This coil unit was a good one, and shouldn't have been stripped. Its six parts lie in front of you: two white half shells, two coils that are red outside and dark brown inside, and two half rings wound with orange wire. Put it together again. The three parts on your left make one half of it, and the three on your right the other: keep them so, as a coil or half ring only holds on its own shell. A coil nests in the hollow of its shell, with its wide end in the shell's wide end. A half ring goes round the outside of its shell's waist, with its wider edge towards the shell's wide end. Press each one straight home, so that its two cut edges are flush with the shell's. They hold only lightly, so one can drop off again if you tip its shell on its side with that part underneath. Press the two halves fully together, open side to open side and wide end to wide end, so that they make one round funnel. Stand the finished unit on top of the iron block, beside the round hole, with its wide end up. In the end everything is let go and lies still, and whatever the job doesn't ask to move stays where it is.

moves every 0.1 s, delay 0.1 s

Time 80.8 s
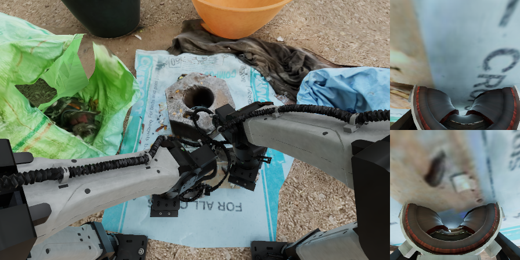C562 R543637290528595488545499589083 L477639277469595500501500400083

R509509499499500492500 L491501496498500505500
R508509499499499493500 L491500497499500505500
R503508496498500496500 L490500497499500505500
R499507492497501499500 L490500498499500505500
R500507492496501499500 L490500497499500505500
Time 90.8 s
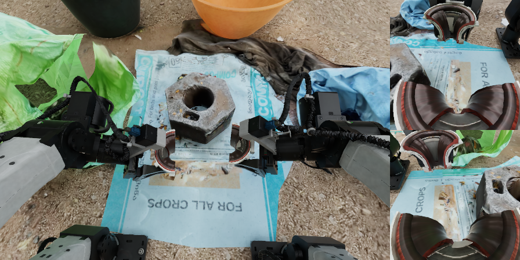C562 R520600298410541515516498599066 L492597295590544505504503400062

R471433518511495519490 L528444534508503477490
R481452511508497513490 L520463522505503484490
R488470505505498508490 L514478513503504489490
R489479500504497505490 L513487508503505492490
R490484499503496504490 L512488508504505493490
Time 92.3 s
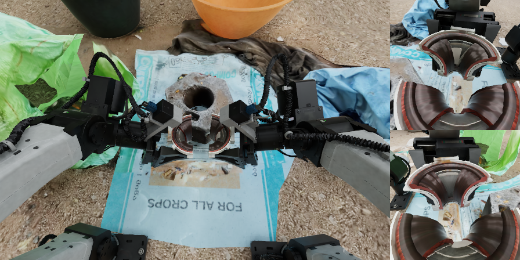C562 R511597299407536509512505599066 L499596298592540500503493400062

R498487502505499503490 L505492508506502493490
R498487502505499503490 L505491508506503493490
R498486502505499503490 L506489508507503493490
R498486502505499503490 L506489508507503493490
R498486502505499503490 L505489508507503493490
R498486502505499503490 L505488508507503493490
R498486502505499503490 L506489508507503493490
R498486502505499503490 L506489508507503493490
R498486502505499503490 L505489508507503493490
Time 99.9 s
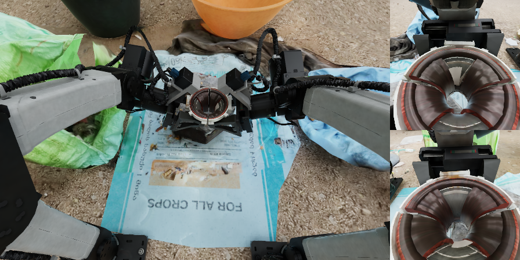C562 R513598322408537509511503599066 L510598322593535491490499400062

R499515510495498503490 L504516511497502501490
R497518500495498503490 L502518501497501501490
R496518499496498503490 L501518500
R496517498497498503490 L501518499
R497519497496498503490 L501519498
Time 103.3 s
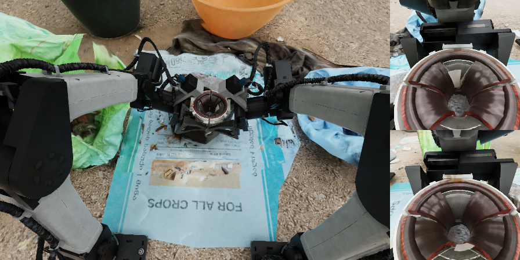C562 R513608325406533507509503600093 L511608326593535488487502401093

R528501499498501498500 L472500501494499502500
R537502497497505497500 L463499501493495502500
R541503492495508497500 L457497498492492501500
R540502484494513497500 L456493491493487501500
R537498478495517497500 L458488486494483500500
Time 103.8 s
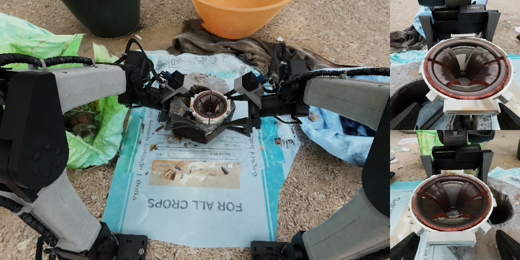C562 R524607326406532513515502599093 L500609329593536494493501400093

R526496479496514497500 L469486485496485500500
R521490486499515496500 L476481492499484500500
R519493490499516496500 L479484495500484500500
R519497487496517496500 L479488493498483500500
R517499494496515496500 L482491499498486501500
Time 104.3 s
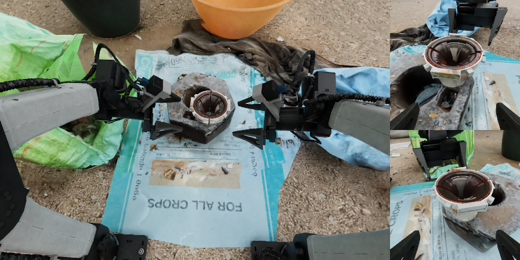C562 R530602317409530527529504596093 L492603322594533509509501400093

R516499497497515495500 L483492500498485502500
R516502494496517495500 L483493499498484502500
R515504495496515494500 L485498495495486502500
R514505501497512494500 L489500499495490503500
R514508507497510494500 L493506501493493503500
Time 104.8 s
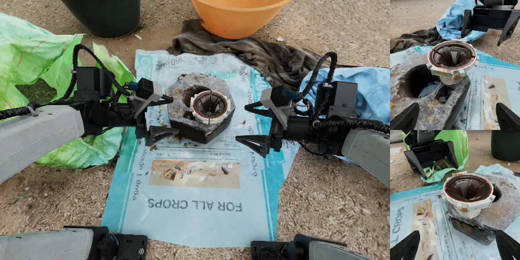C562 R531598313411529535537504593093 L490599319593532519519502402093

R514512506496509494500 L493509500492494503500
R513513505496509493500 L493509500493494503500
R513513505496508493500 L492508500494494503500
R512513504496508493500 L492509500495494503500
R512512504496508494500 L492508501495494503500
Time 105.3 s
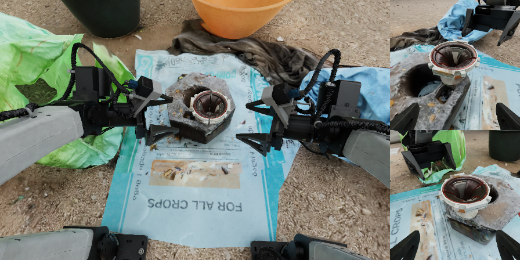C562 R531598314411529536538505592093 L489599319593532519520498402093

R512512504496508494500 L492507501496495503500
R512512504497508494500 L491506502496495504500
R512512504497508494500 L492506502497495504500
R512512504497508494500 L492506501496495503500
R512513503497507494500 L492506501496495503500
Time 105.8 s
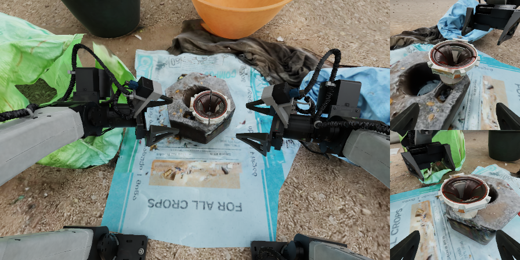C562 R531598314411529536539505592093 L489600319593533519521498402093

R512513503496507494500 L492506502496495503500
R512513503496507493500 L492506501496495503500
R512513503496507494500 L492506501496495503500
R512513503496507494500 L492506501496495503500
R512513503496507494500 L493506501496495503500
R512513503496507494500 L492506501496495503500
R512513503496507494500 L494505500497496503500
R510512502496506494500 L494505500497496503500
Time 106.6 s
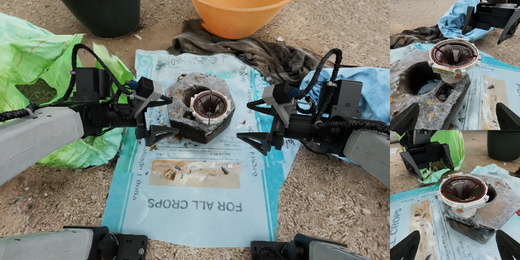C562 R533599315413531538542504591093 L489600320592533519521498402093

R506510500497505495500 L494504500497496503500
R503508499498503497500 L494504499497497502500
R502506499498502498500 L494504499497497502500
R502503500 L494504499497497502500
R502502500 L494504499497497502500
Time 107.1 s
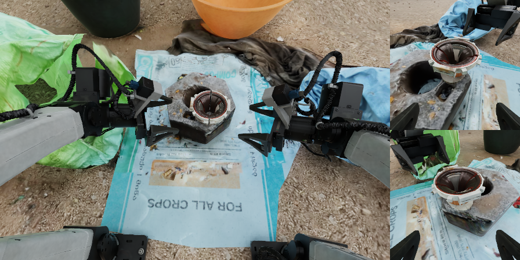C562 R534601315414534539543505590093 L489600320592534520522498402093

R502502500 L494504499497497502500
R502501500 L494504499497497502500
R502502500 L494504499497497502500
R502502500 L494504499497497502500
R502502500 L495503499497497502500
R502502500 L496503498497498501500
R502502500 L498502498
L499501498
L499501498
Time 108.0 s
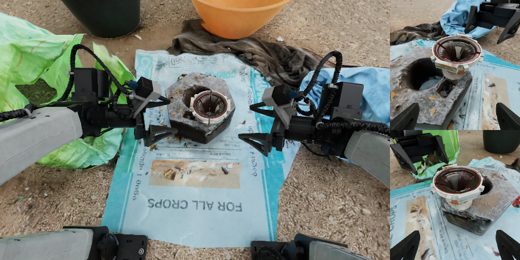C562 R534601315415535540544505590093 L488601320591535521524497403093

L499501498
L499501498
L499501498
L499501498
hold
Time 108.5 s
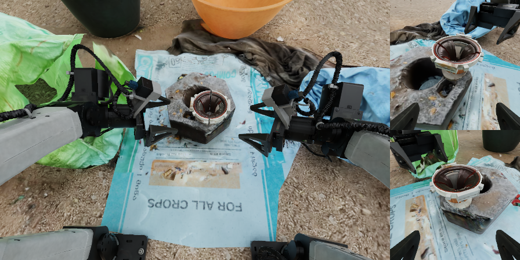C562 R534601315415535540545505589093 L488601320591536521524496403093

hold
hold
hold
hold
hold
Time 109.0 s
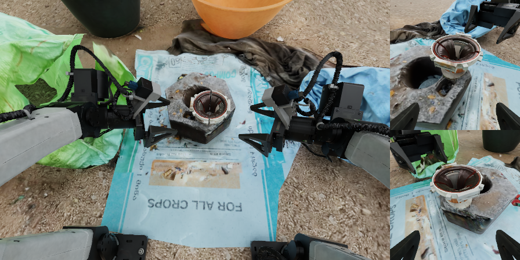C562 R534601315415535540545505589093 L488601319591536521524496403093

hold
hold
hold
hold
hold
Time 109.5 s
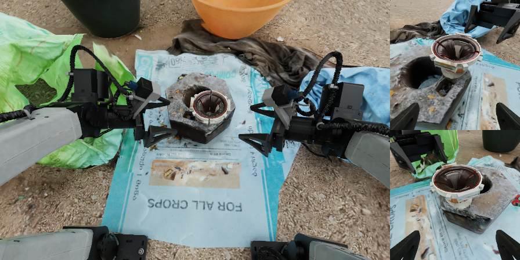C562 R534601315415535540545505589093 L488601319591536521524496403093

hold
hold
hold
hold
hold
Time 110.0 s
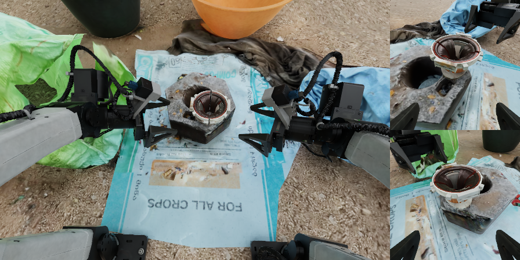C562 R534601315415535540545505589093 L488601319591536521524495403093

done
